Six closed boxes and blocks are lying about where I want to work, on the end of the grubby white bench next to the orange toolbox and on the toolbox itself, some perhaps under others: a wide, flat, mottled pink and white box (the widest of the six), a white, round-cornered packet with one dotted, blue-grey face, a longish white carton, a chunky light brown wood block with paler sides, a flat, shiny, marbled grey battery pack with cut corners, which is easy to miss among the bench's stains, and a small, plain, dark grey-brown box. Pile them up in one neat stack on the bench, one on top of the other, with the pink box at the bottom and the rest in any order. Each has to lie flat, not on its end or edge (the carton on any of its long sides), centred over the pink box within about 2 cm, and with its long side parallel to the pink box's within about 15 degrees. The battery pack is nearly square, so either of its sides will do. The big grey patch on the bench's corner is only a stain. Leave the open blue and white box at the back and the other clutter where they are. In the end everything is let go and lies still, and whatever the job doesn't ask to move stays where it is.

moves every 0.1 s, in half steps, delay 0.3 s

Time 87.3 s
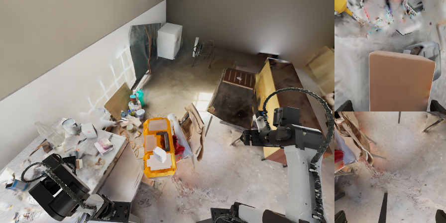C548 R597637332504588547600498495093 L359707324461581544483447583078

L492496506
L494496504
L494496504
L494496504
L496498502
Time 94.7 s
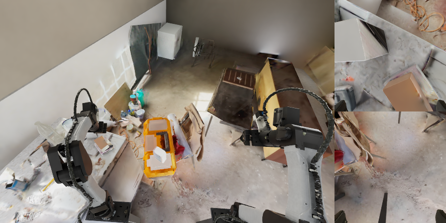C548 R597637332504588547600498495093 L387683370468591527595529514092

L481470525455582532500
L481470523453582532500
L479470523453582530500
L481472523451582528500
L479474525451580526500
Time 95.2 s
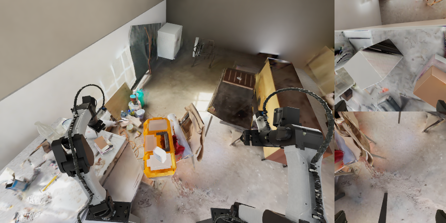C548 R597637332504588547600498495093 L382679377463590522579543456092

L477474525451580526500
L475488521457566520500
L473500517465552516500
L478512505474532509500
L482518495482518505500
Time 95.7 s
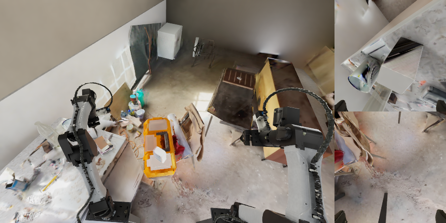C548 R597637332504588547600498495093 L378676385459589518547538420092

L488508491490510504500
L494498494496506504500
L498498496
L500492498
L498486500
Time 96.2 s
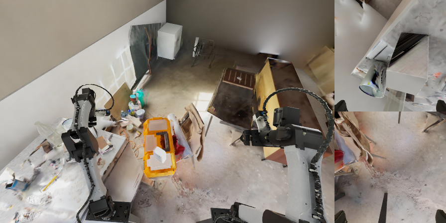C548 R597637332504588547600498495093 L374679387458590514530529409092

L498484500
L500482500
L500482500
L502484500
L502484500
